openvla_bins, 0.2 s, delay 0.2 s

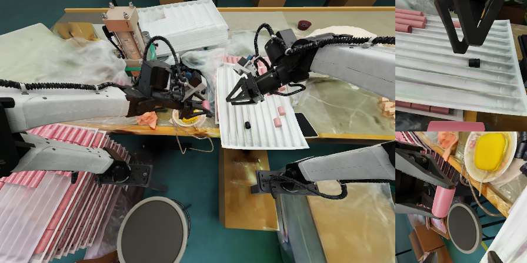R 115 -104 465, -78 34 52, 57 7 82, 41. L 25 -88 490, 93 12 36, 9 85 -51, 41. Camera 555, -3 -46 -89

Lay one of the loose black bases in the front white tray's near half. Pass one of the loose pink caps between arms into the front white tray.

124 127 129 123 129 136 115 128 128 128 128 128 129 83
